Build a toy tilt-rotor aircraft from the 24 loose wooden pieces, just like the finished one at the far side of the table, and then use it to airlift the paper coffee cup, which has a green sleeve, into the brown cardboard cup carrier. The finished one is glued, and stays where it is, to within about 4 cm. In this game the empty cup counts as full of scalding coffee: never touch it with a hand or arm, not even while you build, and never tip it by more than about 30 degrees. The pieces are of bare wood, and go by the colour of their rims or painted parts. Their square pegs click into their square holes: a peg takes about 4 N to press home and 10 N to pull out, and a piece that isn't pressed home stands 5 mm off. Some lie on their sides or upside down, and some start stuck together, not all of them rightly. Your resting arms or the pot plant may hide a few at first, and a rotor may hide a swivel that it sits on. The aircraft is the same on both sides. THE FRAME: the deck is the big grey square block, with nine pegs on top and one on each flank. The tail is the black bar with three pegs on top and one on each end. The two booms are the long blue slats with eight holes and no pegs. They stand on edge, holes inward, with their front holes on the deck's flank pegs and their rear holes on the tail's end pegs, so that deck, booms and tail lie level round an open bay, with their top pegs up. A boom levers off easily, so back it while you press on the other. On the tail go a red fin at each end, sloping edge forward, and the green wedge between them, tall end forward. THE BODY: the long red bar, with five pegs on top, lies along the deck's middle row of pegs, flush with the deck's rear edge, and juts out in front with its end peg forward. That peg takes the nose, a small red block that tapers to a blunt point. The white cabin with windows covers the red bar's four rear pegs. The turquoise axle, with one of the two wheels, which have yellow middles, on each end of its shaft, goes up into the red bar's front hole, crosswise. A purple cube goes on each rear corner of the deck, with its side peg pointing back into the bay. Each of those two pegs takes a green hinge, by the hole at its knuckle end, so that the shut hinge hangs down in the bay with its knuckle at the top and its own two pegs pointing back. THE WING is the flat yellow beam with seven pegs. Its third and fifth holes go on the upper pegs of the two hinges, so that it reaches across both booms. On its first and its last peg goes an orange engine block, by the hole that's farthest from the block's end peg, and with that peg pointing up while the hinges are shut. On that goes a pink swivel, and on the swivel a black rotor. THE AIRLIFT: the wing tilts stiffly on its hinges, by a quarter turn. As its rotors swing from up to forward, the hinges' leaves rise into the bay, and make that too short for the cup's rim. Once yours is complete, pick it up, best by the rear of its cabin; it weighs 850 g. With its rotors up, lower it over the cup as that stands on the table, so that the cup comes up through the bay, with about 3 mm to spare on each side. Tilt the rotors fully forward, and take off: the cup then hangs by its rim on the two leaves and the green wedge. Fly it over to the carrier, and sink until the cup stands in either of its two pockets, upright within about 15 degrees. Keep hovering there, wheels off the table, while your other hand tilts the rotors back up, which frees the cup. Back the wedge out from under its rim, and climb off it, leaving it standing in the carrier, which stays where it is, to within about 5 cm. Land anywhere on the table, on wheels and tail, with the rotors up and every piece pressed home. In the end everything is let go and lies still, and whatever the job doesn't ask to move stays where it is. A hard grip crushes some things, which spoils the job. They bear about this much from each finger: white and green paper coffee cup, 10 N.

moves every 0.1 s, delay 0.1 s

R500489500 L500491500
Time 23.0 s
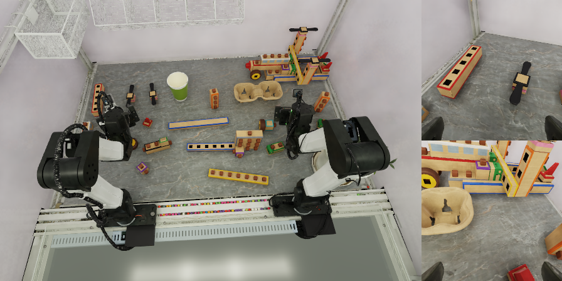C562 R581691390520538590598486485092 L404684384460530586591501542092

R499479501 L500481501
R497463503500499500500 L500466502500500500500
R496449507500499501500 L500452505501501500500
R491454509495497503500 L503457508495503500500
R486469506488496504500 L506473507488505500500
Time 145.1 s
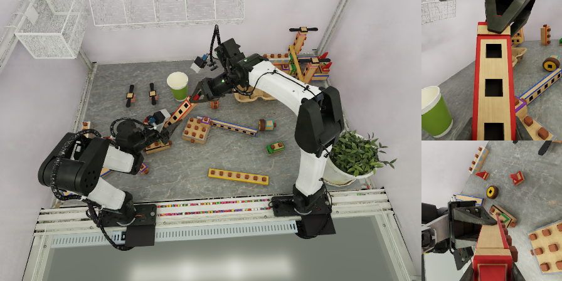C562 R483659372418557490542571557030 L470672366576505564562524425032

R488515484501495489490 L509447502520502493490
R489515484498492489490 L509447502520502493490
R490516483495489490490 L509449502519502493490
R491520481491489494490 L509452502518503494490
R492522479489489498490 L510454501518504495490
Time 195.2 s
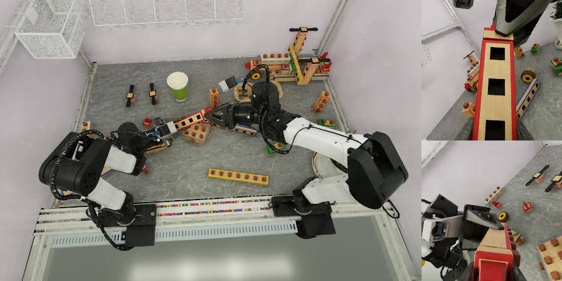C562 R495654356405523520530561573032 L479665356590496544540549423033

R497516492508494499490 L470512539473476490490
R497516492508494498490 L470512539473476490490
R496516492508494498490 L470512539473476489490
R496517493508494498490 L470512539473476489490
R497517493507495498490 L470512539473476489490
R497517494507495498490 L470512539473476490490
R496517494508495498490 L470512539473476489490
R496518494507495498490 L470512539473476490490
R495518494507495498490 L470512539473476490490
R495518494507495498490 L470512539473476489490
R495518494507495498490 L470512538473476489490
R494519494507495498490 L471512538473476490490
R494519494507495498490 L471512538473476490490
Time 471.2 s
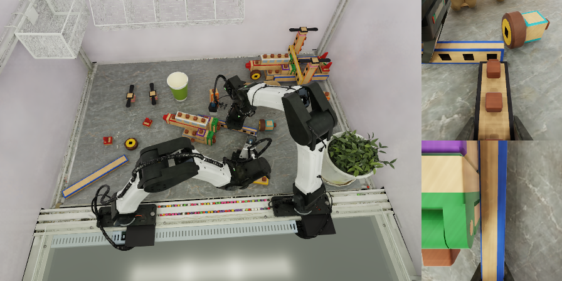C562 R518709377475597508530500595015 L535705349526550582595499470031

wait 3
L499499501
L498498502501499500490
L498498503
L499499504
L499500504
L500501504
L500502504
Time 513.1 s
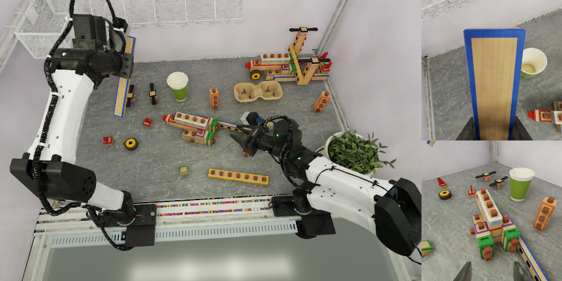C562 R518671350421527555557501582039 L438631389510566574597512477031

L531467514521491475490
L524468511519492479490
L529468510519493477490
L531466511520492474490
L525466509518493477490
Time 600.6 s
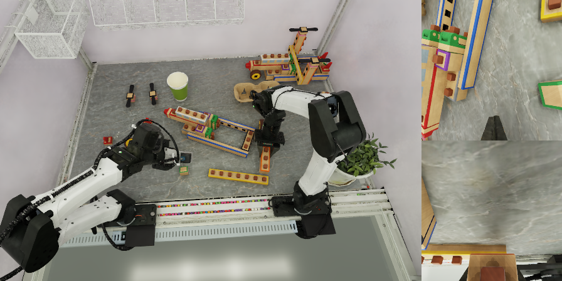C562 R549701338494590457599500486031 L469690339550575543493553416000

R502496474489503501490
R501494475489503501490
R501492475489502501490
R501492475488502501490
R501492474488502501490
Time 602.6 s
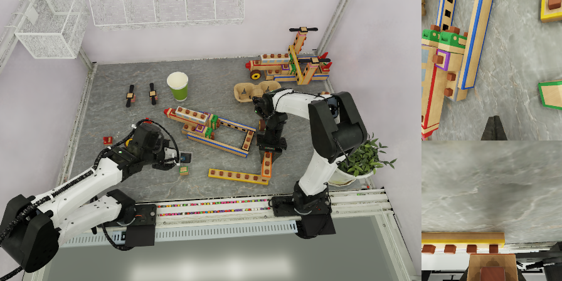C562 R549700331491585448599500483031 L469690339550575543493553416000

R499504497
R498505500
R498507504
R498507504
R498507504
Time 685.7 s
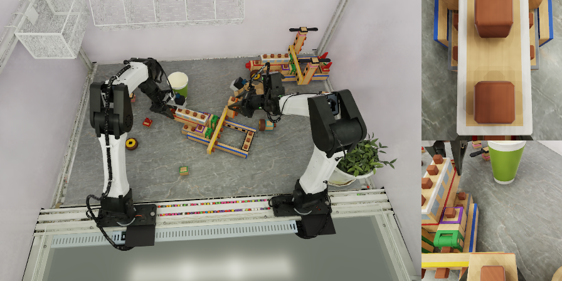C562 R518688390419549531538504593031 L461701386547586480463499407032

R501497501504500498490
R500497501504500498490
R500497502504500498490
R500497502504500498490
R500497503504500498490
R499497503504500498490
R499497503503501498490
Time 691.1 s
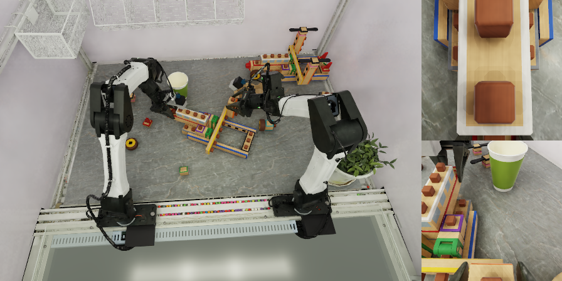C562 R516686390418546533537500593045 L461701386547586481463499407032

R503507497497501498500
R503506498498501498500
R502504499
R502502501
R501501502
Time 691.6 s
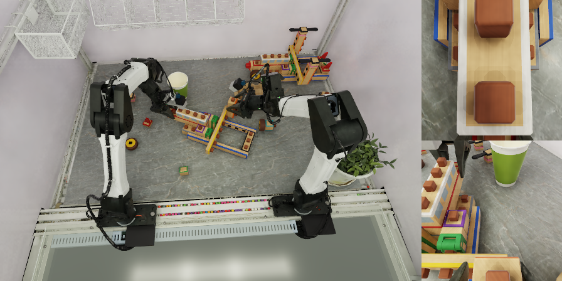C562 R517687389418548531537503593045 L461701386547586481463499407032

R501500502
R501499502
hold
hold
hold
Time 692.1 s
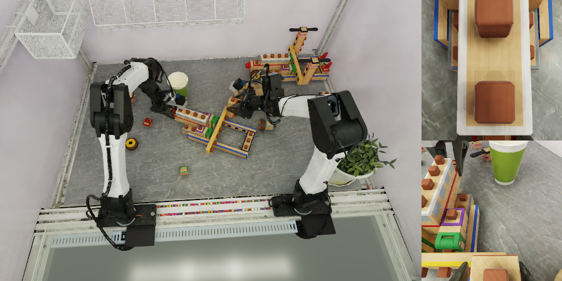C562 R517688390419549532538502592045 L461701386547586481463499407032

hold
R508494497
R516489494
R529481487
R536476481499498500500
R520492469496496499500
R501510461494495497500
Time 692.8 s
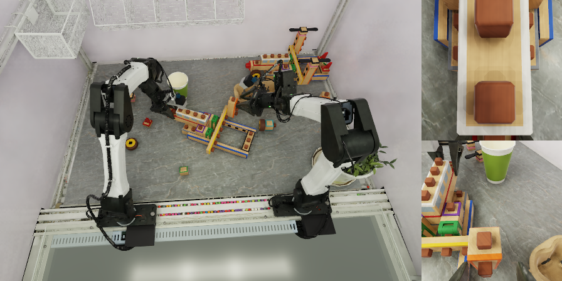C562 R529679389422549538543498590045 L461701386547586481463499407032

R490520464492494498500
R480529467492495497479
R477529475495498497479
R473531476496499496489
R475526479498500497481
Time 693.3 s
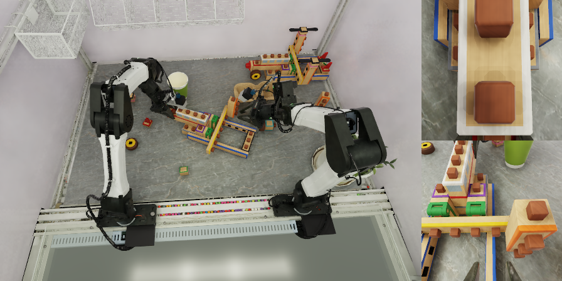C562 R523690374422556528537504593025 L461701386547586481463499407032

R480519486500502498482
R484517489501503499493
R486514491501503499500
R487510494
R488508499501502501496
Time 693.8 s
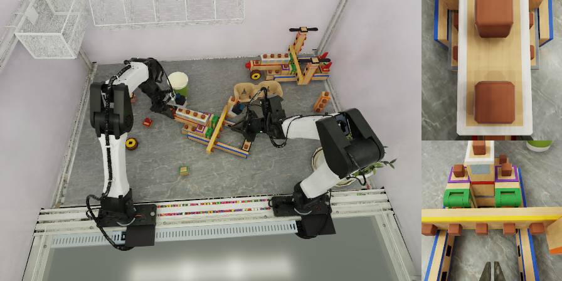C562 R518697367424559528537503593004 L461701386547586481463499407032

R489507501
R489509501
R489512499
R489515498
R490514498
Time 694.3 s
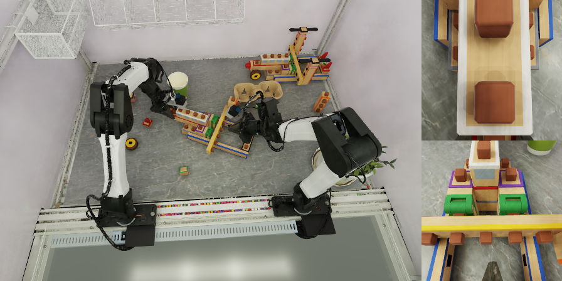C562 R515698367424558530538502592000 L461701386547586481463499407032

R491512498
R493510498
R495508499
R496508499
R496509498
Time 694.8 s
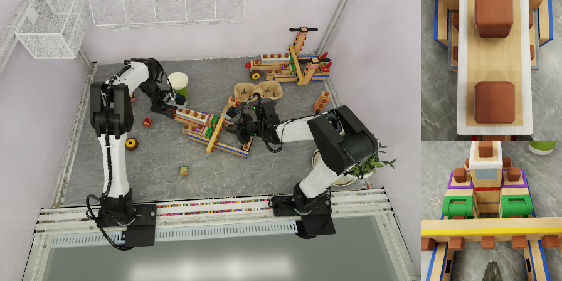C562 R514699367424558531539501592000 L461701386547586481463499407032

R496509498
R496507497
R497503498
hold
hold
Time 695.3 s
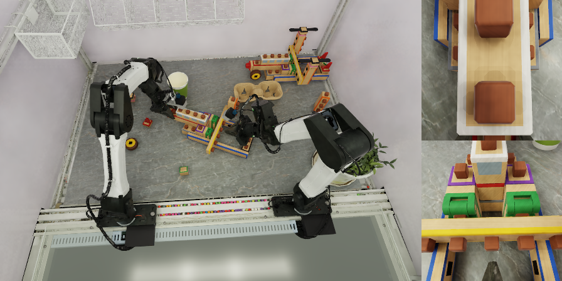C562 R513701366424558530539503592000 L461701386547586481463499407032

hold
hold
R499499500501499501500
R497497501502498502500 L500499499
R494497501
R492497502
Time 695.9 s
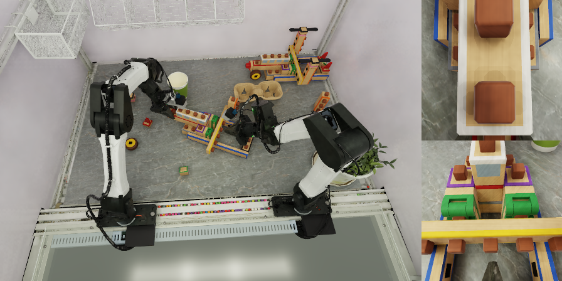C562 R512701367424557530538502592000 L461701386547586481463499407032

R491497502
R491496504
R490494507
R490493509
R486486515505500503500 L506498498500500499490
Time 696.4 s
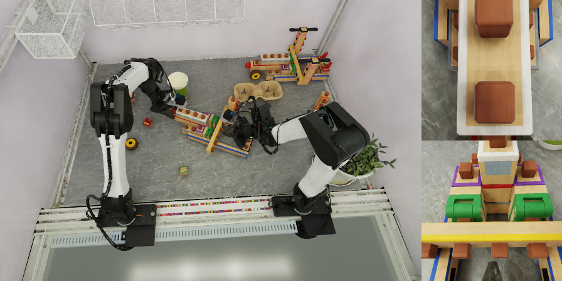C562 R510703365423558528537504593000 L461701386547586481463499407032

R484480519507501504500 L511497496499501498490
R481475521510500506500 L517495494499501495490
R479469522512499507500 L522494492498502494490
R477465523514498508500 L526493491498502492490
R478463523514497509500 L527492491498502492490
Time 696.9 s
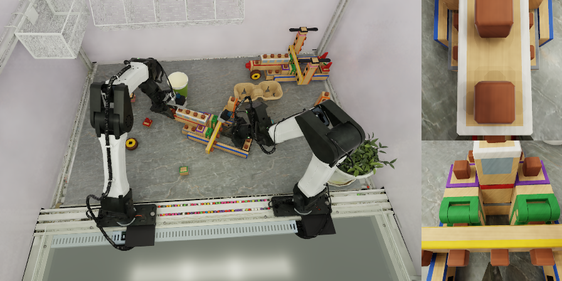C562 R509704366425560528538505592000 L461701386547586481463499407032

R476460524515497510500 L529491489497502491490
R475457524516496511500 L531490487497503490490
R473454524517496511500 L534489486496503490490
R472452525518495512500 L536488484495503489490
R470449526518495513500 L538487483495503488490
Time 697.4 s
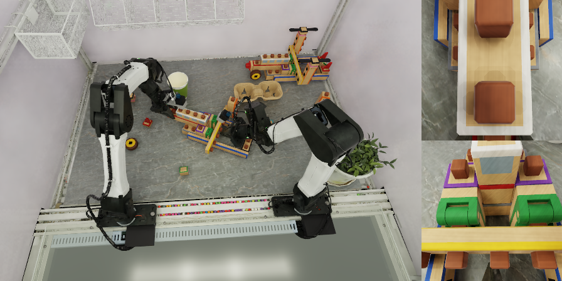C562 R508705366426560528539504592000 L461701386547586481463500407032

R469448526519495514500 L540486482494504487490
R470447526519495514500 L540486482494504487490
R471447526519495513500 L540486482494503487490
R471447526519495513500 L540486482494503488490
R471447526519495513500 L540487482494503488490
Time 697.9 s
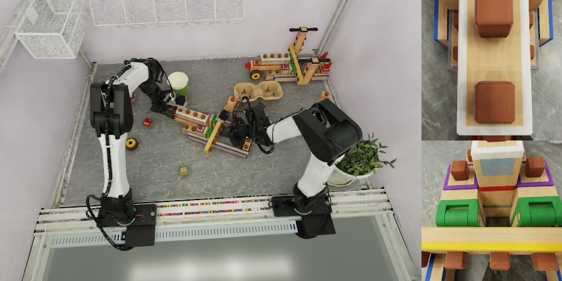C562 R508705367426561528539504592000 L461701386547586481462500407032

R472448525519495514500 L539486482494503488490
R472447525519495514500 L539486482494503488490
R472447525519495514500 L539486482494503488490
R472447525519494514500 L539486482494503488490
R472447525519494514500 L539487482494503488490
R472447525519494514500 L539487482494503488490
R472447525519495514500 L539487482494503488490
R472447525519495514500 L539486482494503488490
R472446524519495514500 L539486481494503488490
R472444524520495514500 L538486480493503488490
R472444524520495514500 L538486480493503488490
R472444524520495514500 L538486480493503488490
R472445524520495514500 L538486480493503488490
R472444524520495514500 L538486480493503488490
R472444524520495514500 L538486480493503488490
R472445524520495514500 L539486480493503488490
R472445524520495514500 L538486480493503488490
R472445524520495514500 L538486480493503488490
R472445524520495514500 L538486480493503488490
R472445524520495514500 L538486480493503488490
R472444524520495514500 L538486480493503488490
R472444524520495514500 L538486480493503488490
R469444525520495514500 L538486480493503488490
R466444525520495514500 L538486480493503488490
R466444525520495514500 L538486480493503488490
R466444525520495514500 L538486480493503488490
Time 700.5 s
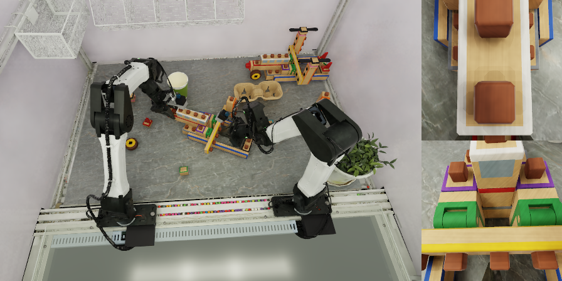C562 R507705367427561529540504592000 L461701386547586481462500407032

R467443525520494515500 L538486480493503488490
R467443525519494515500 L538486480493503488490
R467443525519493515500 L538486480493503488490
R467442525520493515500 L538486480493503488490
R467442525520493515500 L538486480493503488490
R467442525520493515500 L538486480493503488490
R467442525520493515500 L538486480493503488490
R467442525520493515500 L538486480493503488490
R467443525520493515500 L538486480493503488490
R467443525520493515500 L538486480493503488490
R467442525520493515500 L538486480493503488490
R478451519516495513500 L528489484494502491490
R488458514513496511500 L520491489496501493490
R492461512512496510500 L516492490496501494490
R499466508510497509500 L511494493497500496490
R503470505508497508500 L506496495498500497490
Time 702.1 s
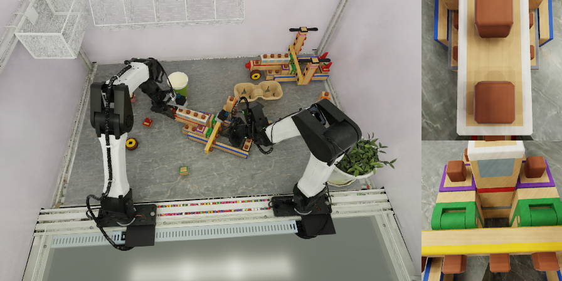C562 R508705366427561529540504592000 L461701386547586481462500407032

R506474502507497506500 L502497498498499498490
R507480501506497504500 L499498499499499499490
R507486500504498503500 L497498500
R506489499503498502500 L496499501499499500490
R507491498502498502500 L498499500
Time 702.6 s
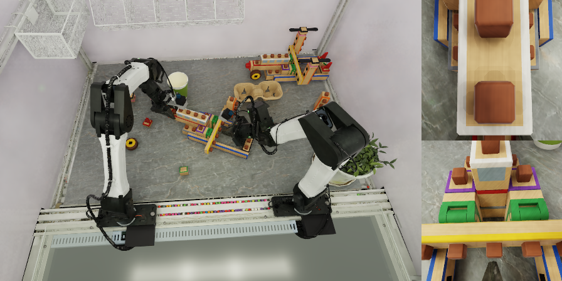C562 R510703366425559531540503591000 L461701386547586481462500407032

R508489497503498502500 L498498500
R507489497503498502500 L498498500
R507489497503497502500 L498498500
R507489497502497502500 L498498500
R506490498502497502500 L498498500
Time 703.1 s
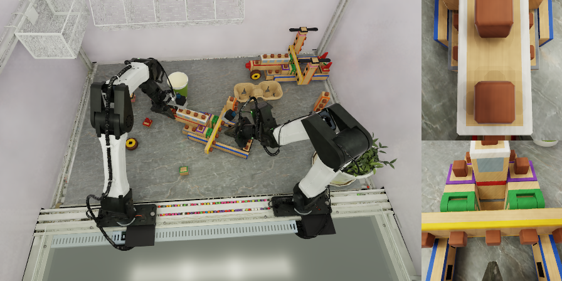C562 R513702366425558531540503591000 L461701386547586481462500407032

R504491497502497502500 L498499500
R502492497501497502500 L498498500
R501492497501498502500 L499498500
R501491499
R501491499
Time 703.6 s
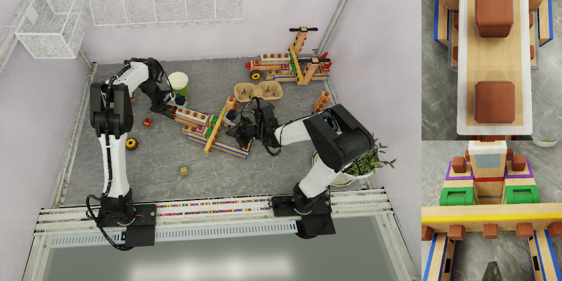C562 R514702365425558531540503592000 L461700385546586480463498407032

R501493499
R501496499
hold
hold
hold
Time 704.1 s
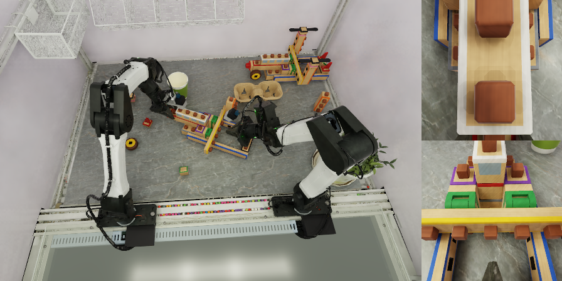C562 R514700365423556530538503592000 L461700386546586480463498407032

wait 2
L500501501
L500502502
L500503501
L500504501
L500504501
L500503501
L500503501
L500503501
L500504501
L501503501
L501503501
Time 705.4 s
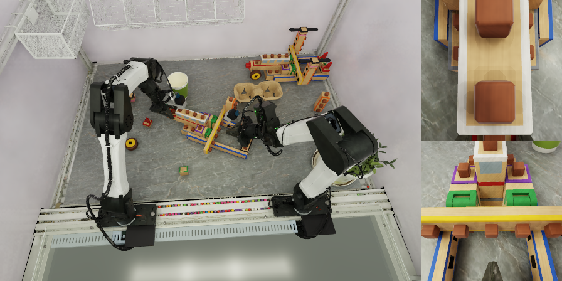C562 R514700365423556530538503592000 L461701386547586480462498407032

L501502501
L501502501
hold
R508494498
R515488495
R525487504498505499514
R530490511495509498514
